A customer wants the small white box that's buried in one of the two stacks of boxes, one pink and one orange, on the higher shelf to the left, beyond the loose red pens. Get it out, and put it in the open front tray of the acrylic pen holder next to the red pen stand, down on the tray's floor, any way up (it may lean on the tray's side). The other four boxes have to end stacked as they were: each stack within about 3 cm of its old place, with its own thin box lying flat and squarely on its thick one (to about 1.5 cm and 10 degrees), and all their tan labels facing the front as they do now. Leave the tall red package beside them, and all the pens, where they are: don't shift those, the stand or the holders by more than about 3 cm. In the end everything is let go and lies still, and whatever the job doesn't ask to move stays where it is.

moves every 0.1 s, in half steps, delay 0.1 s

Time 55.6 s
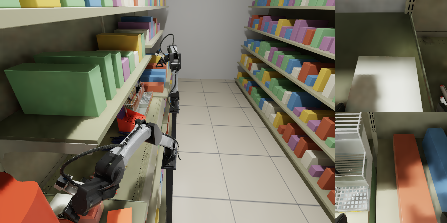C531 R475625683418556511511496599093 L411652347414550509510499600092

L496518490498494496500
L498516492500494494500
L500516490500492494500
L502512490500492494500
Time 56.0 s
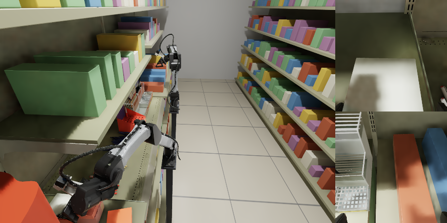C531 R475625683418556511511496599093 L410653348414550509510499599092

L502512490500492496500
L504510490498494496500
L504508490498494496500
L502500490496494496500
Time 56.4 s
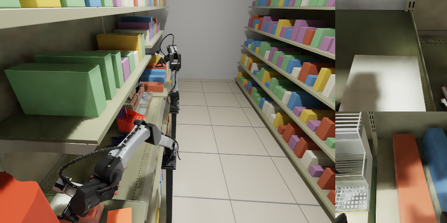C531 R475625683418556511511496599093 L410655347414551509509498600092

L502496492
L502496496
L502494500
L500492502
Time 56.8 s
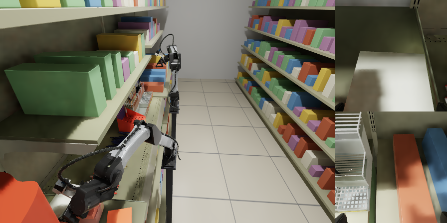C531 R475625683418556511511496599093 L410656346415552506506498600092

L500490502
L500490504
L500490504
L500490502
L500490502
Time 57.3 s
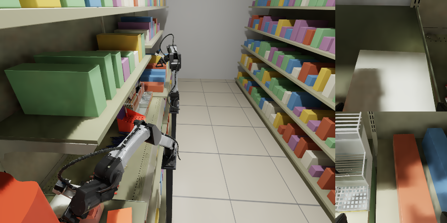C531 R475625683418556511511496599093 L410656346415552506506498600092

L500490504
L500490502
L500490502
L502494502
L502496500
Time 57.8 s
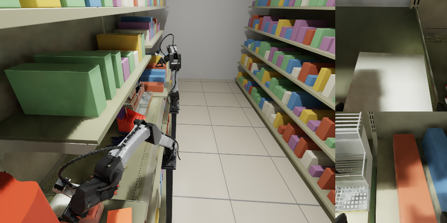C531 R475625683418556511511496599093 L410655346415552506506499600092

hold
hold
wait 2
L500500500502500500495
L500500500500500502495
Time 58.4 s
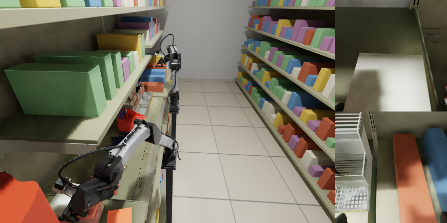C531 R475625683418556511511496599093 L410655346415552506506499600089

L500498498500500502490
L500498498500500502490
L500498498500502502490
L500498498500502502490
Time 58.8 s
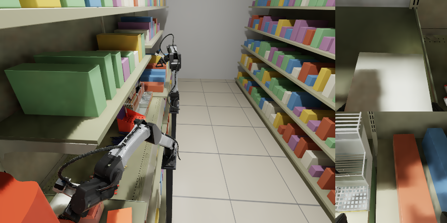C531 R475625683418556511511496599093 L410655347415552506506499600077

L500498500500502502490
L498500500500502502490
L498500500500502502490
L498500500500502502490
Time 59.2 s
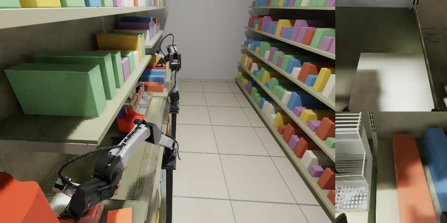C531 R475625683418556511511496599093 L410655347415552506506498600070

L498500500500502502490
L498502500500502502495
L498504500500500500495
L492488502502500506495
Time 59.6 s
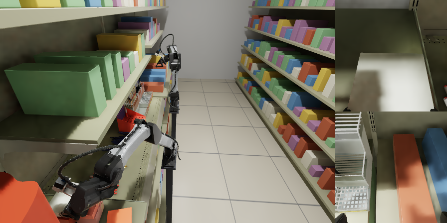C531 R475625683418556511511496599093 L410654347415552506507499600069

L486470500504500514505
L488448502503502520500
L492432504499504524500
R495506480508490504500 L522434507497502520500
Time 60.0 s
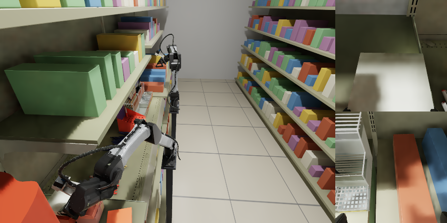C531 R475625683418556511511496599093 L408651347411546509509497600069

R489514462514482506500 L552436510497502518500
R486524436516474509500 L578446512496498514500
R484522422518472511500 L590458509494498510500
R479522415520470513500 L588474513496500508500
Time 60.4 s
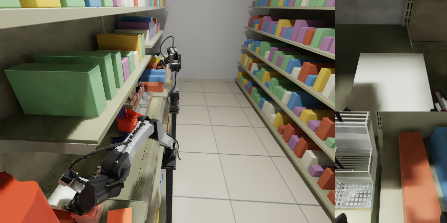C531 R475630676416555506503494600093 L418645348409541508508497600069

R482510441516478511500 L554484514496502506500
R482512443516478511500 L553492518
R482518439514476512500 L559494520
R480530421512472512500 L573490524500502504500
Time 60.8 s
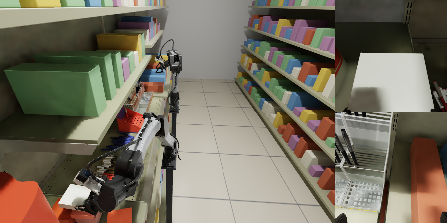C531 R473636665414551498491488599093 L428645348408539508508499600069

R484518436512478510500 L563486522
R484516436512478512500 L563486526
R484520430512478514500 L559486534
R479530417510474514500 L567490540500502502500
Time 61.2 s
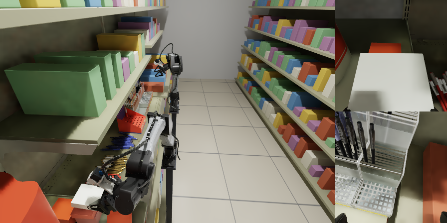C531 R471640656413549492482484597093 L437645348408538506507500600069

R484518436508480512500 L551490536
R484516440510480512500 L548494549
R484520436510478514500 L540496565
R481530419508474514500 L542500579504504502500
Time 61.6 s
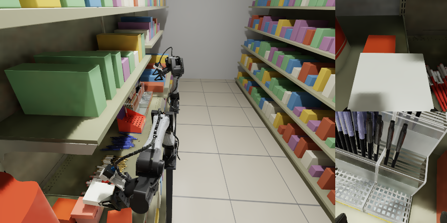C531 R469646644413546483471480593093 L446646354408538506507501600069

R484516440508480512500 L530492559
R484512444508480514500 L520494565504504502500
R482514441508480514500 L509504582506506500500
R482524425506476514500 L501510602510508498500
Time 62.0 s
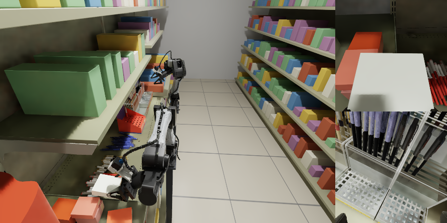C531 R467649635413544476463475589093 L449646362408538507508500600069

R486514442506482512500 L500500578506506500500
R484510448506484514461 L494500578504508500500
R482510447504482514461 L493508584506508498500
R482516431504478514478 L491516600508510496500
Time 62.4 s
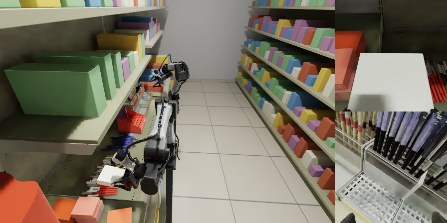C531 R464653623415541467453467582055 L449647375409539512512498599069

R484508450502484512500 L492510578506508498500
R485506452502484512500 L494510578504508496500
R482504449504482514500 L497516582506508496500
R482510435506478514500 L495522598510508494500
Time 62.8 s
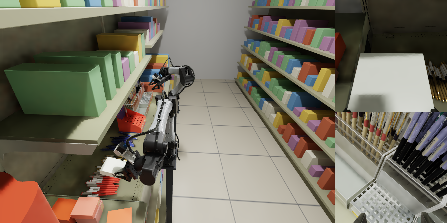C531 R463656613417537458445462574055 L448648387409539516516497599069

R485504454504486512500 L494516578508506494500
R485500462506488512500 L496514576506506494500
R483502465508488512500 L498520578510506492500
R484506448510482514500 L499528594512506490500
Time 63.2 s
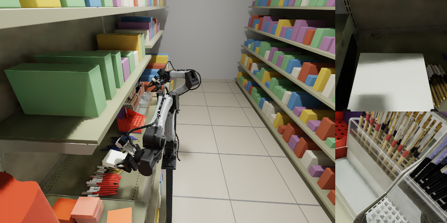C531 R462657603421533449439456566055 L446649399410539521521497598069

R485502462510488514500 L498524578512504490500
R483498469510490514500 L500524576512504488500
R483494467510488516500 L502526578512504488500
R485494454513484520500 L503532592516506486500
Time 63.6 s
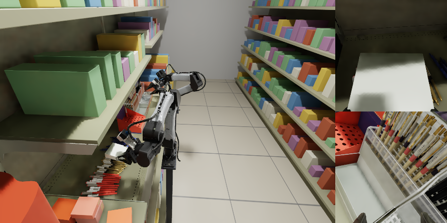C531 R461658595425531441435449556055 L445650412412540526525494597069

R485494466511490518500 L504528576514504486500
R485490468511490518500 L504526574514504486500
R483488465509488520500 L506530578514504486500
R485488452511482524500 L507534592513506484500
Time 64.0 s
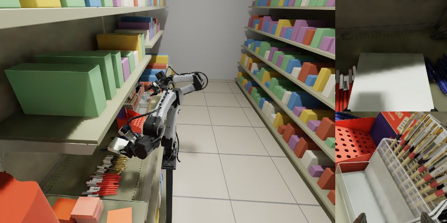C531 R460657588430529435433443548055 L445651422414541531530491595069

R485490470509490518500 L506528568512504486500
R483486471509490520500 L506526564511504484500
R483484463509486522500 L506530568513504482500
R486486450509480522500 L509534582513506482500
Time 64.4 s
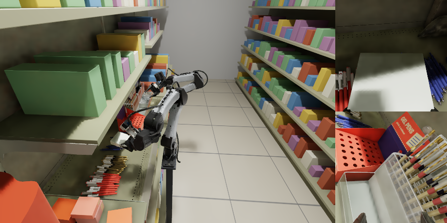C531 R460657579437526427432436536055 L445652436418542538536487592069

R486488444509478524500 L511532586511506482500
R484486444511478528500 L511530582511506482500
R484486450511480528500 L508530570511504482500
R484484448511478530500 L508530568511502480500
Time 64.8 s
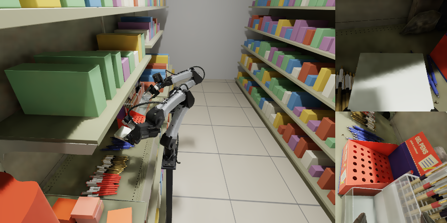C531 R460657569448526419431431522055 L446653451423544547544483588069

R484480442511476534500 L506530568509502480500
R484476448509480532500 L504528558507502482500
R480466445509478534500 L504526556507502484500
R478458443507476538500 L502524558507502484500
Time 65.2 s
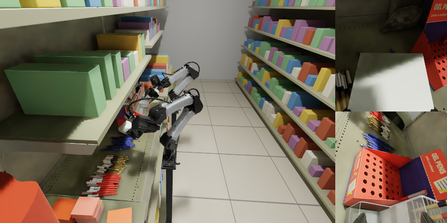C531 R461660562458528414432427510055 L448653463428545554550480584069

R478458449505480536500 L501526546506500486500
R480466449505480534500 L501522548504500486500
R482468445507478534500 L498518550504500488500
R483462455503482532500 L495520540502498490500
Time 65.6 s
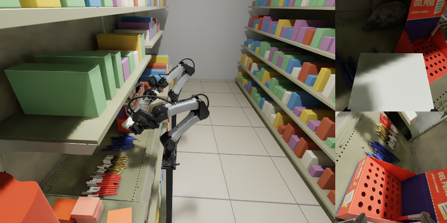C531 R460659552470529409439421495055 L451654477439546564559473576069

R481464453503482530500 L495518540504498490500
R482470451505480530500 L493516542502498492500
R484470442505476530500 L498512558504504492500
R486470442505476530500 L498510560504506494500
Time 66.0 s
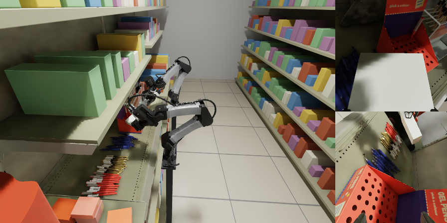C531 R458657544478530407447416486055 L455655488448547572565468568069

R488474448505478526500 L492508552504502494500
R490476450503478524500 L490508548504500496500
R493480456503480520500 L487512544504498496500
R495484460503482518500 L487510542504498496500
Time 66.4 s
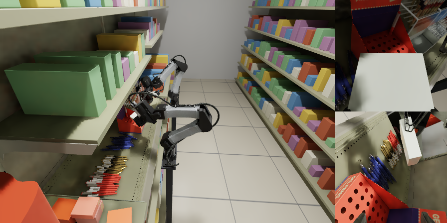C531 R457655537486530406457412478055 L458655498458547578570462560069

R497484466502484516500 L485508536502498498500
R497484470502486514500 L483506533502496500500
R497486478500490510500 L481504521502494502500
R497488482500492508500 L481502517502492504500
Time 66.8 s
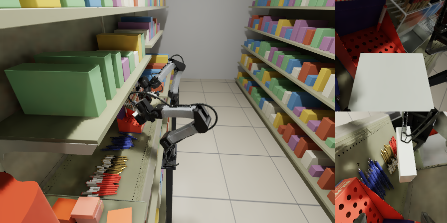C531 R457655533490532406462411474055 L459656504464547580572459556069

R498488484498494506500 L480502515502492504500
R496486484498494506500 L483504517500494504500
R496486486498496506500 L482504515500494504500
R496486488498496506500 L482504513500494504500
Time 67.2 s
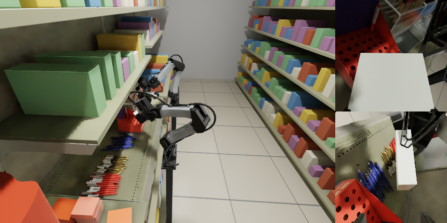C531 R457655532491532406464411473055 L459657507467548582572457554069

R498488490 L482502511500492506500
R498488492 L482502511500492506500
R498488492 L484500510500494506500
R498488492 L482502505500492506500
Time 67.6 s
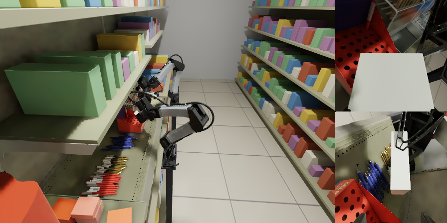C531 R457654532491532406464411473055 L460657509470548582573456553069

R498488492 L480502501500490506500
R498492494 L480498499500490508500
R498496498 L480500499500490508500
L480500499500490506500
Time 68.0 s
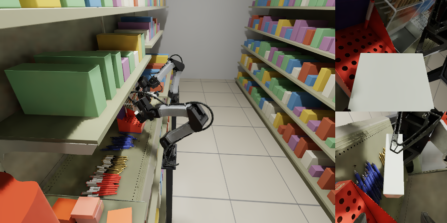C531 R457653531492531405466410473055 L460658509470548582573456552069

L480500499500490506500
L484502497500492506500
L490504498500494504500
L494504498
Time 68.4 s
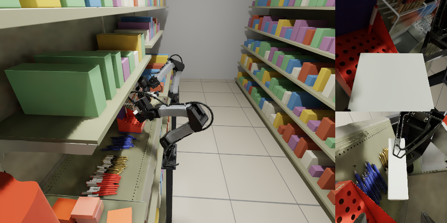C531 R457653531492531405466410473055 L458658509465547581572458555069

hold
hold
hold
hold
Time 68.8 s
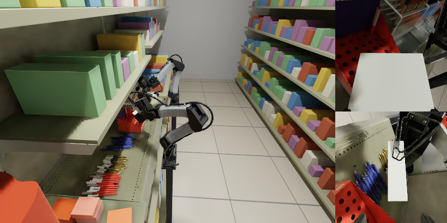C531 R456653531492531405466410473055 L457658509465547581572458556069

hold
R494498486500502500500
R489496472500504502500
R489498460
R491502456
R491506460500506500500
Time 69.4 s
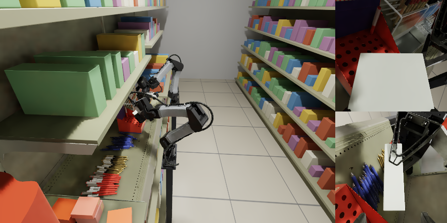C531 R456653526493531405467409473055 L457658509465547581572458556069

R489508464500506500500
R489504476500508500500
R489502480500508500500
R491500482500506500500
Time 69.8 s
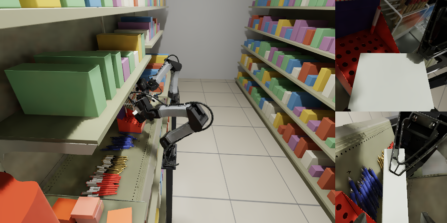C531 R456655522493531405467410473055 L457658509465547581572458556069

R491502482
R493506482
R493506482
R496504486
